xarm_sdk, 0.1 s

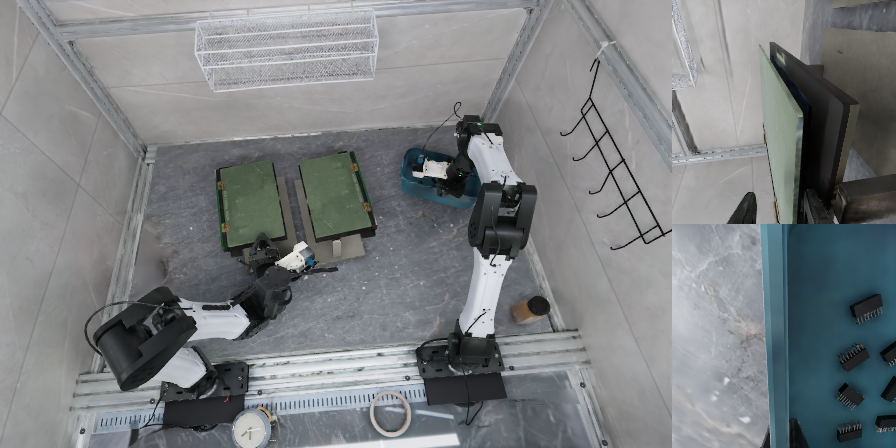R 437 -341 82, 3 18 -98, 92 -40 -5, 3. L 303 150 138, 97 16 -18, -18 -3 -98, 27. Camera -112 -12 973, 47 -2 -88, -8 -100 -1
right.set_servo_cartesian([436.6, -341.5, 82.2, -177.3, -10.4, 66.1])
right.set_gripper_position(26)
left.set_servo_cartesian([303.4, 149.7, 138.2, -100.3, -0.1, -80.5])
left.set_gripper_position(257)

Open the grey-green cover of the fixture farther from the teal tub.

right.set_servo_cartesian([399.5, -315.5, 148.3, -184.8, -11.0, 68.6])
right.set_gripper_position(0)
left.set_servo_cartesian([312.3, 143.4, 135.4, -101.3, -5.6, -80.6])
left.set_gripper_position(249)
